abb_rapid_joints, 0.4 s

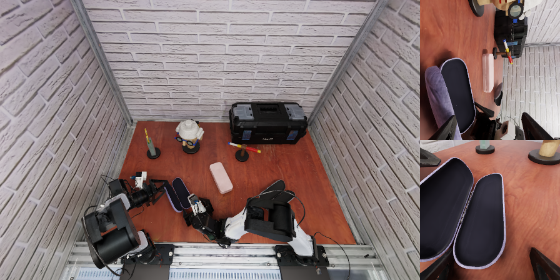R joints 78 126 53 41 38 20, 200 142 12, 73 53 -43, 58 -81 0, 87. L joints 33 78 24 -20 73 -11, 247 269 104, 58 -76 -29, 11 -28 95, 74. Camera -116 73 900, 62 -1 -78, 1 -100 2
T_ROB_R: MoveAbsJ [78.2,126.4,52.7,41.2,37.6,20.5], vmax, fine, tool0;
T_ROB_R: g_MoveTo 87.4;
T_ROB_L: MoveAbsJ [32.7,77.8,23.5,-20.5,72.5,-11.5], vmax, fine, tool0;
T_ROB_L: g_MoveTo 73.5;

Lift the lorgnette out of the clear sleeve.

T_ROB_R: MoveAbsJ [81.5,117.5,47.4,37.2,39.6,22.0], vmax, fine, tool0;
T_ROB_R: g_MoveTo 87.8;
T_ROB_L: MoveAbsJ [35.1,73.9,29.8,-46.8,72.6,0.7], vmax, fine, tool0;
T_ROB_L: g_MoveTo 73.4;
